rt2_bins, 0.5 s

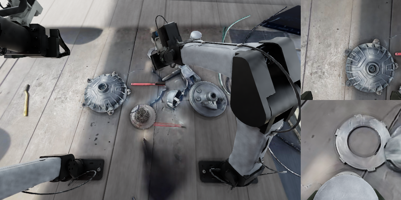R 481 -33 42, 53 28 -80, 47 -89 0, 57. L 324 290 267, 46 -2 -89, -1 -100 2, 92. Camera 52 -5 548, 39 2 -92, 1 -100 -1

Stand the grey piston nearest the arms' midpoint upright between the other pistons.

0 129 128 136 129 128 128 207 128 128 128 128 128 128 0
